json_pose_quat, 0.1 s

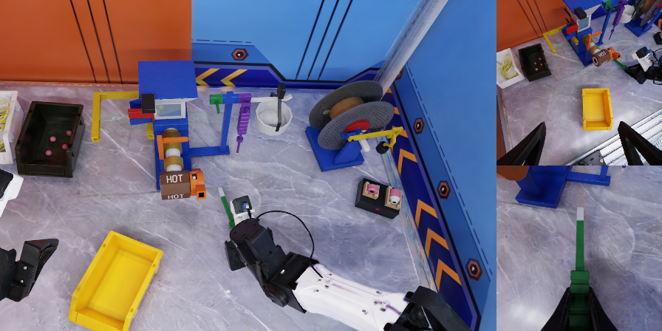R 292 -110 46, 67 21 -72, 28 -96 -2, 20. L 197 220 340, 62 -29 -73, -43 -91 0, 86. Camera 6 2 847, 50 -16 -85, -9 -99 14
{"right": {"position": [0.292, -0.110, 0.046], "rotation": [0.060, -0.918, -0.128, -0.371], "gripper": 0.020}, "left": {"position": [0.197, 0.220, 0.340], "rotation": [0.082, 0.908, -0.202, 0.359], "gripper": 0.086}}

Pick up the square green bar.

{"right": {"position": [0.290, -0.115, 0.035], "rotation": [0.047, -0.918, -0.125, -0.372], "gripper": 0.007}}
